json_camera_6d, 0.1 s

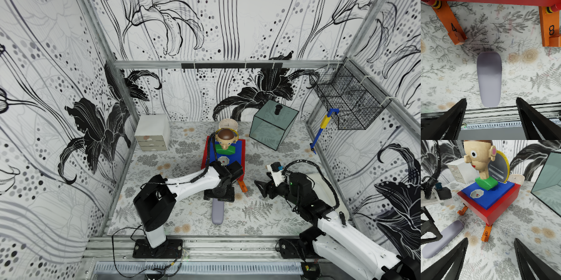R 237 174 820, -55 -25 79, 82 -36 45, 79. L 39 265 830, 3 62 78, 99 6 -8, 79. Camera 901, -1 -63 -77
{"right": {"position": [0.237, 0.174, 0.820], "rotation": [-0.170, -0.898, -0.406, 0.817, -0.359, 0.452], "gripper": 0.079}, "left": {"position": [0.039, 0.265, 0.830], "rotation": [0.099, -0.780, 0.618, 0.995, 0.059, -0.085], "gripper": 0.079}}

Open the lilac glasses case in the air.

{"right": {"position": [0.237, 0.141, 0.784], "rotation": [-0.134, -0.730, -0.670, 0.675, -0.562, 0.477], "gripper": 0.080}, "left": {"position": [0.039, 0.265, 0.829], "rotation": [0.064, -0.777, 0.626, 0.998, 0.042, -0.049], "gripper": 0.080}}
